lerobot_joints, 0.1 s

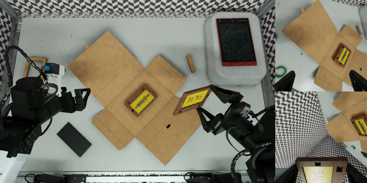R joints 6 48 51 -30 -27 111, 276 -199 282, 75 53 -40, -59 26 -76, 80. L joints -10 69 64 -42 14 -14, 321 203 216, 58 -36 -73, -15 -93 34, 91. Camera 155 7 851, 25 -1 -97, -1 -100 1
{"right_j1.pos": 6.0, "right_j2.pos": 48.0, "right_j3.pos": 51.4, "right_j4.pos": -29.5, "right_j5.pos": -27.0, "right_j6.pos": 110.9, "right_grip.pos": 88, "left_j1.pos": -10.1, "left_j2.pos": 69.3, "left_j3.pos": 63.6, "left_j4.pos": -42.4, "left_j5.pos": 13.8, "left_j6.pos": -13.8, "left_grip.pos": 100}

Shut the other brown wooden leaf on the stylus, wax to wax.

{"right_j1.pos": 11.1, "right_j2.pos": 50.8, "right_j3.pos": 50.1, "right_j4.pos": -12.8, "right_j5.pos": -29.1, "right_j6.pos": 112.3, "right_grip.pos": 71, "left_j1.pos": -12.0, "left_j2.pos": 66.8, "left_j3.pos": 62.0, "left_j4.pos": -40.0, "left_j5.pos": 21.7, "left_j6.pos": -21.0, "left_grip.pos": 100}
